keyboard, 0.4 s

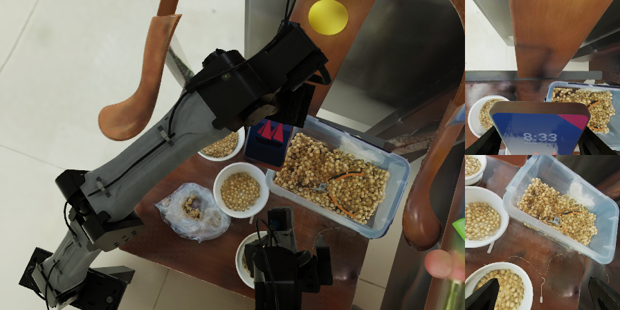R 109 724 25, 29 72 62, 94 -35 -4, 92. L 79 647 265, 28 89 35, 92 -16 -35, 77. Camera 871, 0 97 24, 100 0 0

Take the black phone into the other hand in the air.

R> d6 r20 s4 i7 e1 l1 L> d20 f33 s42 k8 q3 l1 x10
